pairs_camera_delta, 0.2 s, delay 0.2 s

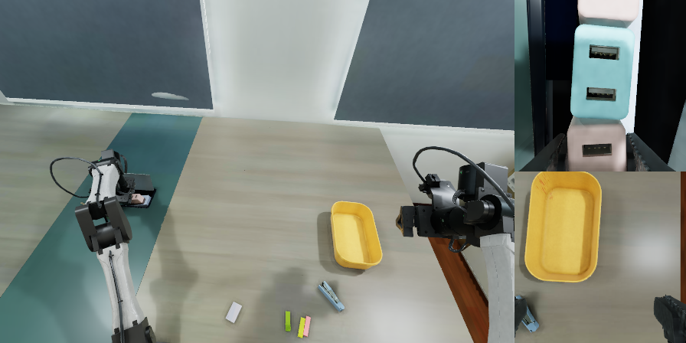R 399 127 618, 3 23 97, 100 3 -4, 81. L -520 110 1010, -15 51 85, 0 -86 52, 27. Camera 838, 3 -69 -73

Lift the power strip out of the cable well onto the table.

R: position x=+0 y=+0 z=+0 | L: position x=+4 y=-32 z=-27 rotation rx=+3.8 ry=-0.1 rz=+0.4 grip=-27
